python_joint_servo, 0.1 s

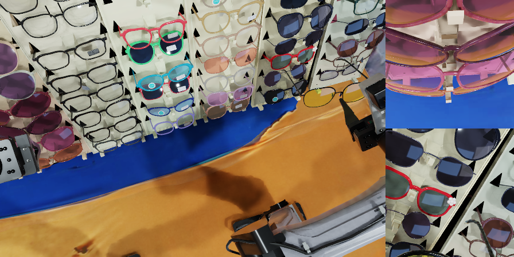R joints -81 58 74 -71 -65 -84, 184 -390 347, 94 -9 -33, 9 -87 48, 61. L joints 11 75 97 -84 7 11, 273 266 300, 47 -2 -88, -2 -100 1, 81. Camera 47 -21 801, 34 -10 -94, -28 -96 0
right.servo_j([-1.421, 1.019, 1.298, -1.233, -1.142, -1.462])
right.gripper.move(0.061)
left.servo_j([0.193, 1.318, 1.696, -1.460, 0.126, 0.188])
left.gripper.move(0.081)

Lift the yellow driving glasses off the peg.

right.servo_j([-1.421, 1.026, 1.298, -1.251, -1.146, -1.457])
right.gripper.move(0.055)
left.servo_j([0.062, 1.171, 1.567, -1.312, 0.141, 0.210])
left.gripper.move(0.080)
